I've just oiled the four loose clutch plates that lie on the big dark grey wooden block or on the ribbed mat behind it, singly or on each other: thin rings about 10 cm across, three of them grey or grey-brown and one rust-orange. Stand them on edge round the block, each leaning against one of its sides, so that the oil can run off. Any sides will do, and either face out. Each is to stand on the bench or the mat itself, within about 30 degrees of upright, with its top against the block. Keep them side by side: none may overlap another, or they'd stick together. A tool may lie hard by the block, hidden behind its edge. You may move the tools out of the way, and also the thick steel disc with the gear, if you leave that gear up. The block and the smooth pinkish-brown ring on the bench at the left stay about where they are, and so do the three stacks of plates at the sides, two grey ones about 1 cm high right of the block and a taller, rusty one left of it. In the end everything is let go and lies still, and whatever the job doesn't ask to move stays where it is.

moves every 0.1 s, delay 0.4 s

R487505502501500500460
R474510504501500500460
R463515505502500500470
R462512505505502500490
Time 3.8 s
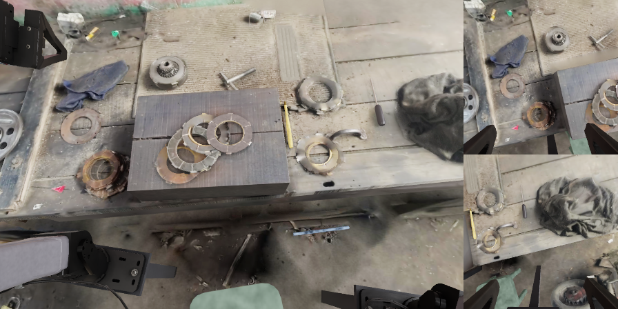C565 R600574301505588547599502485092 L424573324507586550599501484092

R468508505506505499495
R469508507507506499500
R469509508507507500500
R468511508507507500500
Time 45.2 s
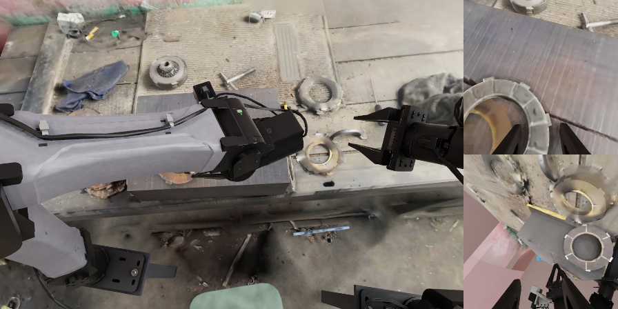C565 R552614310442561554482554418046 L486626314473576559593504538041

L500501499499500500494
L499501498499499500488
L497501498498499501488
L498501498498500501488
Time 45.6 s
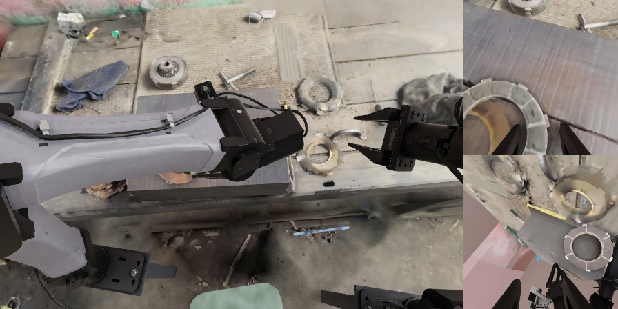C565 R552614310442561554482554418046 L486627314474576560593503537038

L498501497498500501488
L499501497499500501488
L499501497499500501488
L499501497499500501494
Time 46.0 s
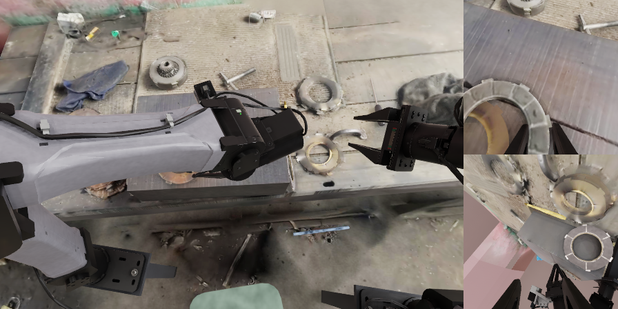C565 R552614310442561554482554418046 L486627315474576560593502538024

L499501497499500501494
L499489497499500501494
L498477497499500501504
L498468497
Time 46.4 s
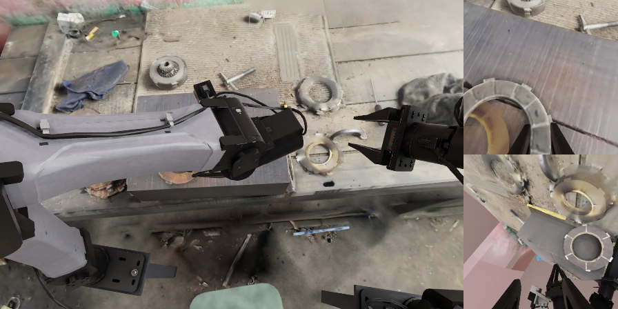C565 R552614310442561554482554418046 L486627315474576560593502538021

L502461500
L504466502502500497500
L503474502503500497500
L502480502503500496500
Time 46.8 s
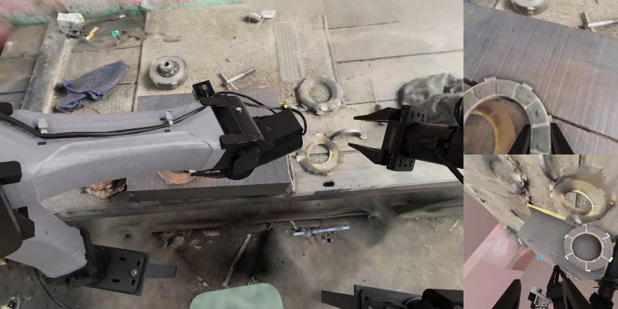C565 R552614310442561554482554418046 L485625313471577557592506538021

L503482503504500496500
L505482504504500495500
L505482504505500495500
L505484504505500495500
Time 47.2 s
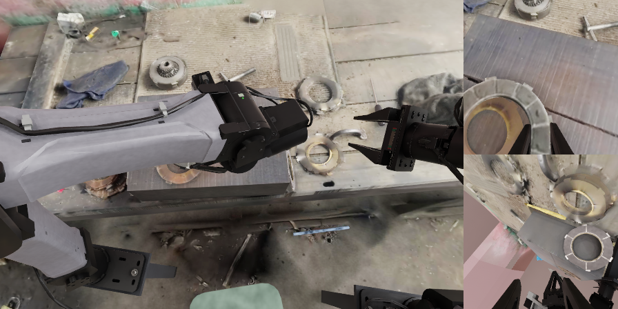C565 R552614310442561554482554418046 L485621313470577556592509538021

L503488503504500496500
L502493503503500498500
L501497503
L501499503
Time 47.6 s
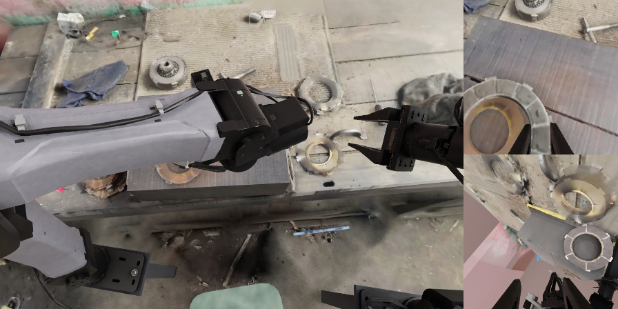C565 R552614310442561554482554418046 L485619313471577556592507538020

L500499503
L501499503
L501500502
hold
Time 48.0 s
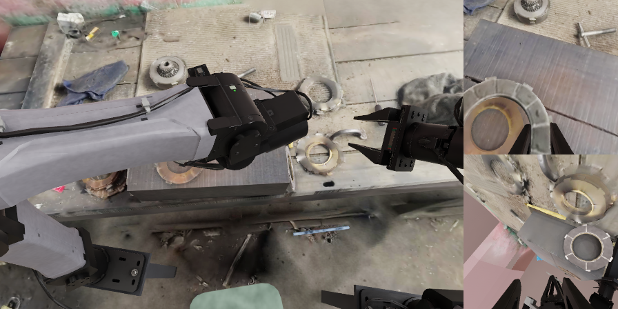C565 R552614310442561554482554418046 L485617313473577557592504538020

hold
hold
hold
hold
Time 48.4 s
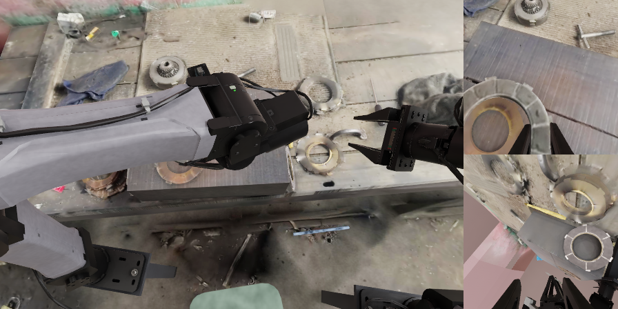C565 R552614310442561554482554418046 L485616314473577558592504538020

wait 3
L489498507497496496500
L477496513494491493500
L466493518491488489500
L461492516488487487500
L472496508488492489500
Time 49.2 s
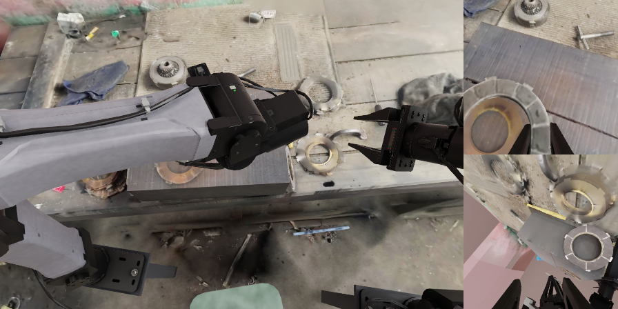C565 R552614310442561554482554418046 L485616314473576558592504538020

L474500506487493488500
L474502506485493487500
L479501504487495488500
L476498507488493486500
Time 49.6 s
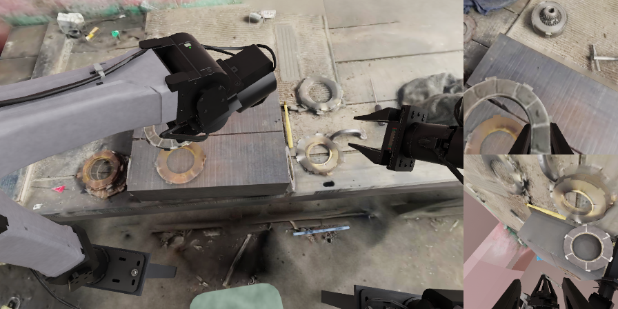C565 R552614310442561554482554418046 L473612323471582550584496555020

L477496507488493484500
L484496504489496485500
L479497505489494484500
L478499504487494483500
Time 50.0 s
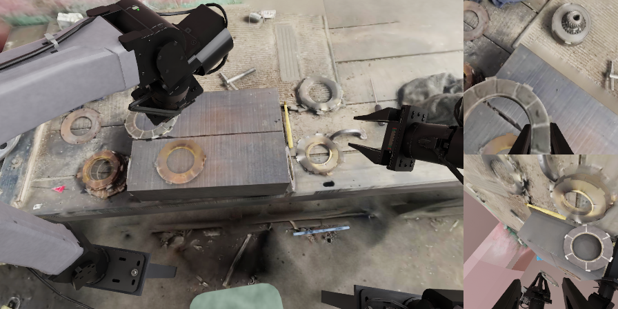C565 R552614310442561554482554418046 L463612328473588539576494565020

L486500500489497485500
L482503503488495484500
L482508504486494482500
L491508503488497484500
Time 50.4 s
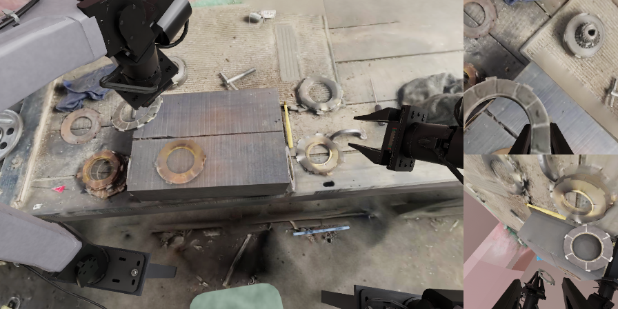C565 R552614310442561554482554418046 L455611334481593530566490574020

L486513507487495484500
L486518507485496482500
L493515506487497483500
L487518508488495481500
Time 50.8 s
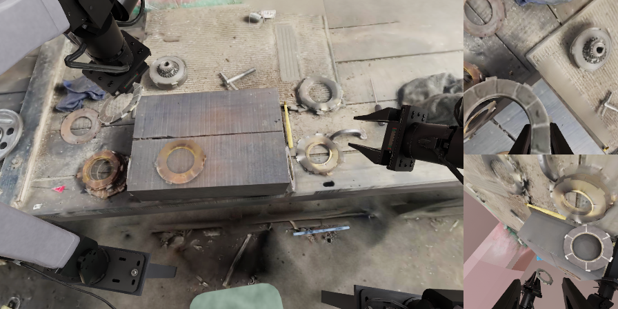C565 R552614310442561554482554418046 L446609338488596524557487581020

L488519508488494478500
L497516506489497481500
L495519507490495479500
L498520505490494476500
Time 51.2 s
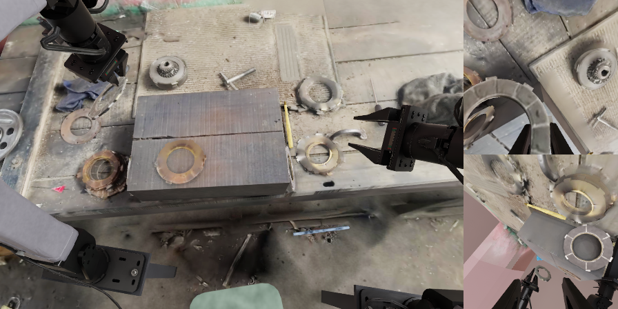C565 R552614310442561554482554418046 L436612344497599515545488588020

L502522505490492473500
L502523505490489472500
L513522500491488471500
L522518500492487470500
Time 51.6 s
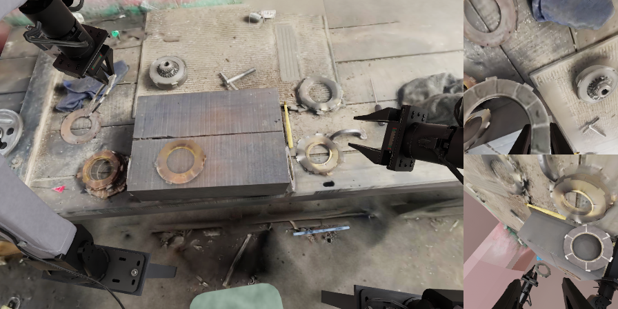C565 R552614310442561554482554418046 L430615349509599509535488593020

L530517498492486470500
L533521496490484469500
L534525493489484470500
L533523494490485473500
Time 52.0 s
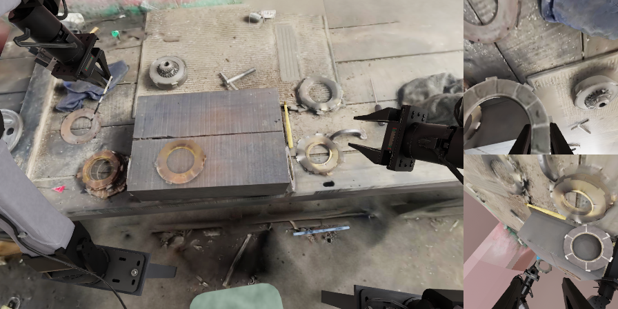C565 R552614310442561554482554418046 L427621351527596505521490597020

L530519496492487476500
L524516499495491480500
L519515500496493483500
L516515500496495486500
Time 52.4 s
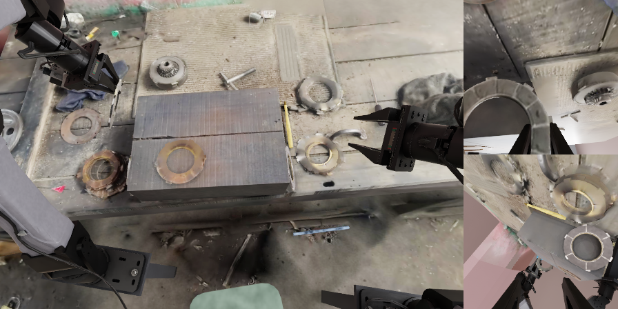C565 R552614310442561554482554418046 L433626349544590502505495600020

L515515498496496487500
L514516497496497487500
L514516496496498488500
L513515496496498488500
